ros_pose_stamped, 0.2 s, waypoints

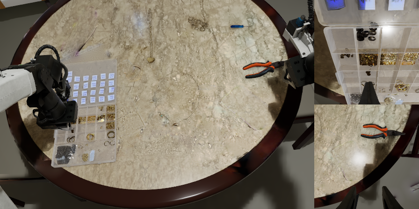R 420 -287 167, 39 14 -91, 34 -94 0, 40. L 336 325 37, -3 0 -100, 12 -99 0, 0. Camera 10 -17 727, 50 10 -86, 5 -99 -9
right_pose: {position: {x: 0.4204, y: -0.2873, z: 0.1675}, orientation: {x: -0.963, y: -0.169, z: -0.208, w: 0.034}}
right_gripper: {position: 0.0402}
left_pose: {position: {x: 0.3358, y: 0.3251, z: 0.0368}, orientation: {x: 0.998, y: 0.059, z: -0.013, w: 0.001}}
left_gripper: {position: 0.0000}

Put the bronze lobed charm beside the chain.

right_pose: {position: {x: 0.4203, y: -0.2872, z: 0.1677}, orientation: {x: -0.963, y: -0.170, z: -0.208, w: 0.035}}
right_gripper: {position: 0.0404}
left_pose: {position: {x: 0.3386, y: 0.3257, z: 0.0280}, orientation: {x: 0.998, y: 0.057, z: -0.009, w: 0.001}}
left_gripper: {position: 0.0005}
